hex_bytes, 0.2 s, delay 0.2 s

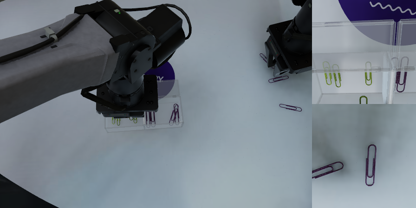R 257 517 281, 0 100 -3, 29 -2 -96, 23. L -48 510 181, -2 100 -1, 100 2 4, 7. Camera 567, 0 93 36, 100 0 0

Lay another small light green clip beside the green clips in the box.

7F57FB803800800800C3F80480581580A7FA805F7E
